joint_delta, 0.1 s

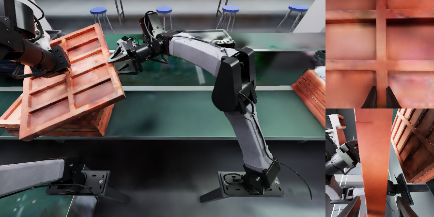R joints 40 134 130 -32 -69 45, 327 174 272, -38 90 -20, 23 -11 -97, 54. L joints 4 68 75 -56 -3 -21, 317 348 268, 65 12 -75, 37 -91 18, 15. Camera -86 -5 551, 62 2 -79, 1 -100 -1

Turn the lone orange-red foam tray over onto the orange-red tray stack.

R450491532354460404501 L505509507496450477485
